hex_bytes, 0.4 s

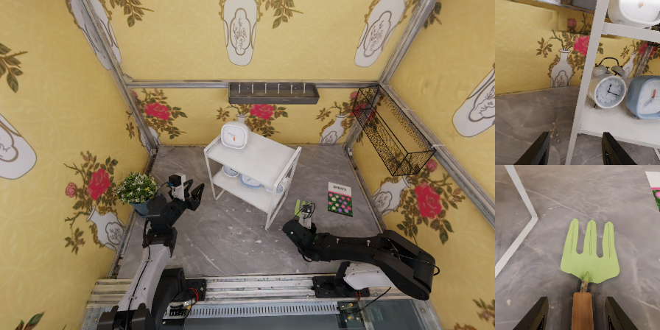R 242 858 387, 13 59 80, 98 2 -18, 50. L -189 651 441, 43 7 90, 90 -14 -42, 50. Camera 894, 1 77 64, 100 -1 0

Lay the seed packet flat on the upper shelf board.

8CDA988567898127DE65D800800800800800800742
